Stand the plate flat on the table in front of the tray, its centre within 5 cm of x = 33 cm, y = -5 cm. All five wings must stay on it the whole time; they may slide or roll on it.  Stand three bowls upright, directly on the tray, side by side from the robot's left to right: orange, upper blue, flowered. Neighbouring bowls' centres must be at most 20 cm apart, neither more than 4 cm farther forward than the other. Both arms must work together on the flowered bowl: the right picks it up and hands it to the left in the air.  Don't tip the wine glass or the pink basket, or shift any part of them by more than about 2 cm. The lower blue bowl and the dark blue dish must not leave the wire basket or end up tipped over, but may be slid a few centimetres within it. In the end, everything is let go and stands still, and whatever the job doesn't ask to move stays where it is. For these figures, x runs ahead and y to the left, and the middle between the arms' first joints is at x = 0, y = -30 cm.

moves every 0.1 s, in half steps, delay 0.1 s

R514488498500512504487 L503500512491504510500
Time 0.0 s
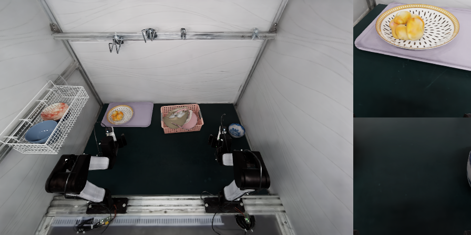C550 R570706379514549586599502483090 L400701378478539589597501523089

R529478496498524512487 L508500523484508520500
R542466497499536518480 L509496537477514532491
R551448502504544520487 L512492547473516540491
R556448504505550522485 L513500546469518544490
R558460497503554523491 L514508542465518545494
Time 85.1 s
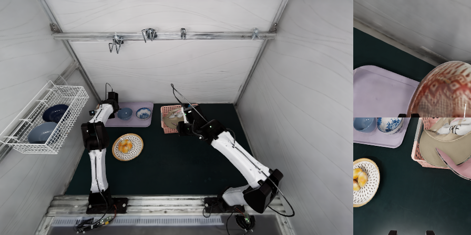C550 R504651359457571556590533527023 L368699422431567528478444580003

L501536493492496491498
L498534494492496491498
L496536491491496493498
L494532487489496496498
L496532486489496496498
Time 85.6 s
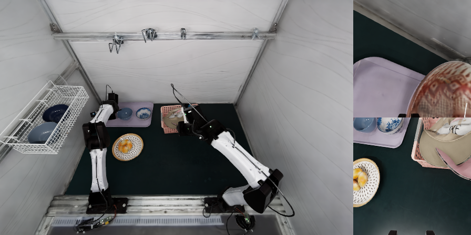C550 R504651359457571556590533527023 L369704423436572527474447581003

L497530488489496496498
L495530489489496494498
L495532489489496494498
L494530487489496494498
L496526485490496498498
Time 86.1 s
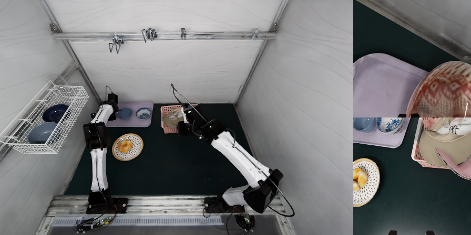C550 R504651359457571556590533527023 L369707423440576526471450582003

L496520485491496499498
L496516486492496501517
L496514485492496501517
L496514485493496503512
L496516485491496504500
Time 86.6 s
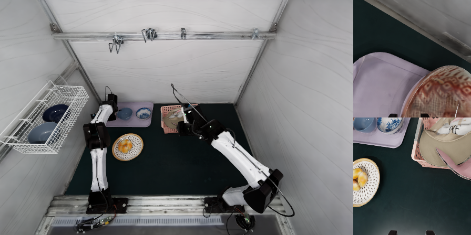C550 R504651359457571556590533527023 L369708423442577526470450581018

L495516483490498502500
L496518480488498503500
L496516480488498503500
L496518480488496503500
L496518480488496503500
L496518480488496503500
L496518480488498503500
L496518480488498503500
L496518480488498503500
L496516480488498503500
L496516480488498503500
L497516482490498502500
L497516484490498502500
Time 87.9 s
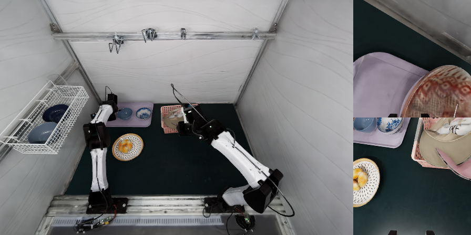C550 R504651359457571556590533527023 L369708423441577526470450581018

L497516484490498502500
L496516485490498502500
L496516485490498502500
L496514486490498502500
L496514486493498503500
L496514486493498503500
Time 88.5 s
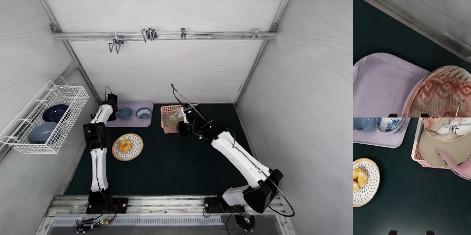C550 R504651359457571556590533527023 L369708423441577525470450582018

L496518486493498503500
L496518486493498503500
L496518486492498501500
L497516488492498501500
L497516488493498503500
L497516488493498503500
L497516488492498501500
L497516488492498501500
L499498487492498501500
L501482487492498501500
L506462484493498503500
L509454481490498502500
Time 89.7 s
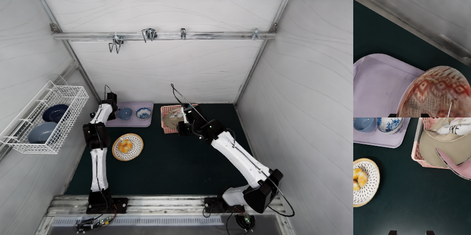C550 R504651359457571556590533527023 L369705423441577526470450581018

L535456465487500501500
L557456456487500501500
L558480451486500502500
L553474460490500502500
L534464472
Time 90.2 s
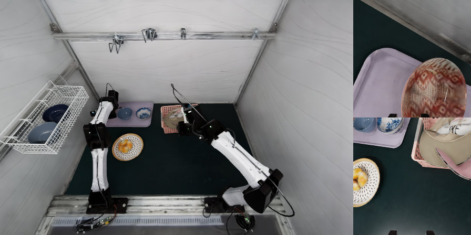C550 R504651359457571556590533527023 L375699420441578523469453583018

L519462474
L514466472
L515468474
L511470476
L508474479
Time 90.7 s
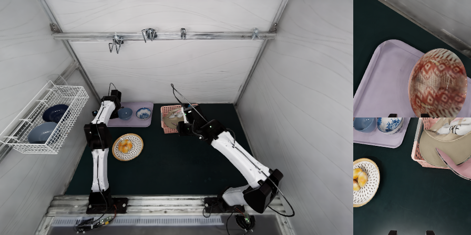C550 R504651359457571556590533527023 L378697418441578522468453582018

L509478481
L510478483
L510478483
L507478486
L506482489
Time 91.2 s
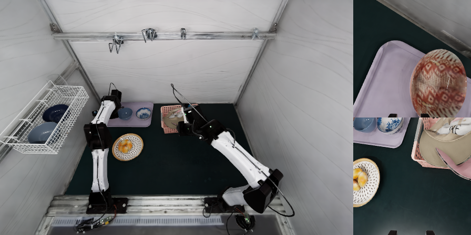C550 R504651359457571556590533527023 L379696417441578522468453582018

L503486488
L503488488
L504488489
L502486490
L503486492
L503484492
L503484492
L503486492
L503484492
L503484492
L503484492
L503484492
L503484492
L503484492
L503484492
L503484492
L503484492
L503484492
L503486492
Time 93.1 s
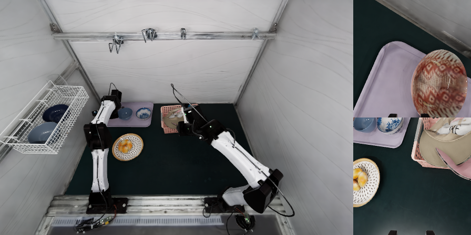C550 R504651359457571556590533527023 L379695416440577521469453583018

L504490494
L502496495
L503500497
L503500497
L503500497
L503500497
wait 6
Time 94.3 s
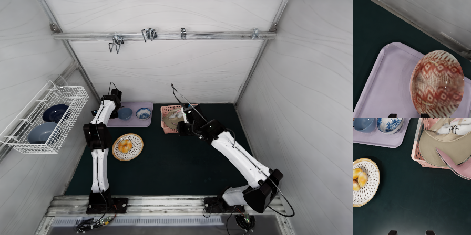C550 R504651359457571556590533527023 L379694416440577522469453583018

hold
hold
hold
hold
hold
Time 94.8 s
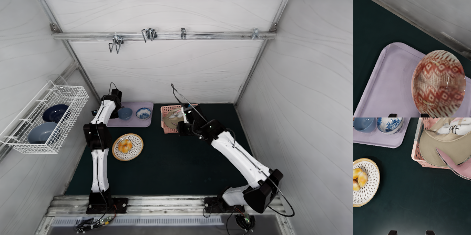C550 R504651359457571556590533527023 L379694415440577521469453583018

done
